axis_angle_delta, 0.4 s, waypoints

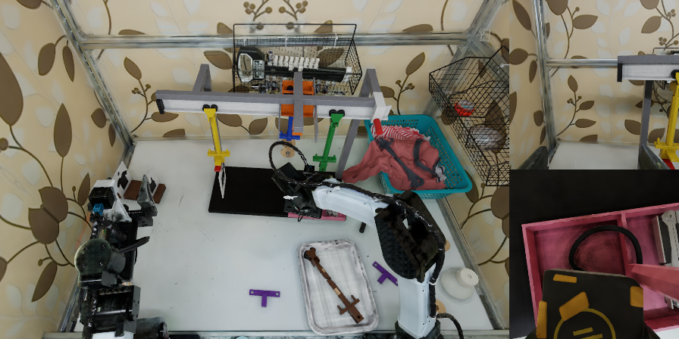R 388 -90 63, 44 -15 -89, -26 -97 4, 66. L 257 325 379, 98 8 20, 8 -100 -2, 68. Camera -115 49 881, 62 2 -78, 0 -100 -2

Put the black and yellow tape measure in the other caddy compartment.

right position: 1.4 0.8 1.0; rotation: 0.47 -0.83 0.32 3.2; gripper: 2.5
left position: 0.0 0.0 -0.1; rotation: -0.41 -0.08 0.91 0.7; gripper: 6.8
